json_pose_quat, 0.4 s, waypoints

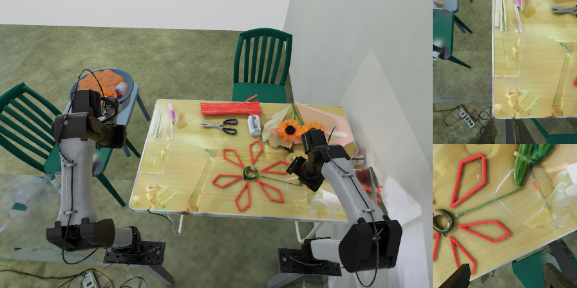R 250 -275 162, 21 2 -98, -57 -81 -14, 70. L 274 339 331, 48 -3 -87, -1 -100 2, 21. Camera -185 1 985, 57 3 -82, 5 -100 -1
{"right": {"position": [0.250, -0.275, 0.162], "rotation": [0.043, -0.946, 0.308, -0.097], "gripper": 0.070}, "left": {"position": [0.274, 0.339, 0.331], "rotation": [0.013, 0.968, -0.002, 0.250], "gripper": 0.021}}

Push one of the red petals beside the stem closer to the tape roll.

{"right": {"position": [0.265, -0.323, 0.256], "rotation": [0.009, -0.977, 0.123, -0.175], "gripper": 0.081}, "left": {"rotation": [0.013, 0.968, -0.002, 0.251], "gripper": 0.022}}
